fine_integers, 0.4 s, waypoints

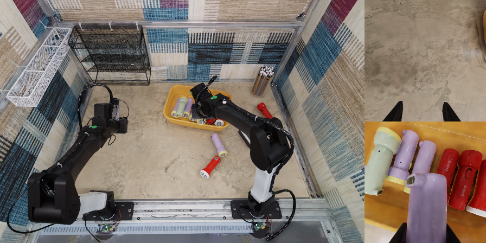R 414 -92 123, 51 7 -86, 3 -100 -6, 39. L 356 277 140, 70 -6 -71, -9 -100 0, 47. Camera -158 -4 892, 56 0 -83, -1 -100 -1
41382,-9244,12274,-29659,-123,-8139,3945,35574,27699,14050,28728,-1280,11728,4690

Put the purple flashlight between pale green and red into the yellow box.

52418,-6933,11461,-29195,3557,-8436,0,35575,27692,14072,28735,-1282,11721,4609
